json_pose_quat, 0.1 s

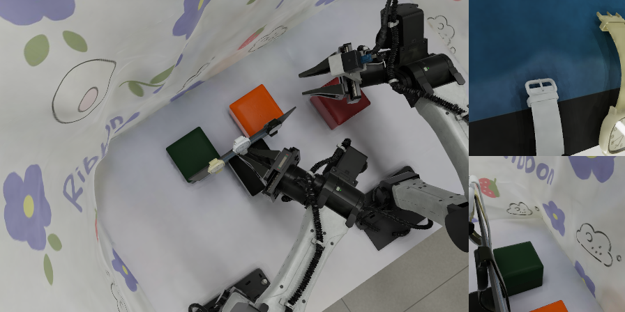R 314 -148 278, 41 89 -21, 91 -40 7, 31. L 267 19 248, 88 39 -27, -39 92 8, 13. Camera 210 83 977, 9 -6 -99, -56 -83 0
{"right": {"position": [0.314, -0.148, 0.278], "rotation": [0.320, -0.639, -0.443, -0.542], "gripper": 0.031}, "left": {"position": [0.267, 0.019, 0.248], "rotation": [0.586, -0.134, 0.785, 0.151], "gripper": 0.013}}

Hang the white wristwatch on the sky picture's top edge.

{"right": {"gripper": 0.032}, "left": {"position": [0.269, 0.016, 0.237], "rotation": [0.591, -0.164, 0.782, 0.112], "gripper": 0.009}}
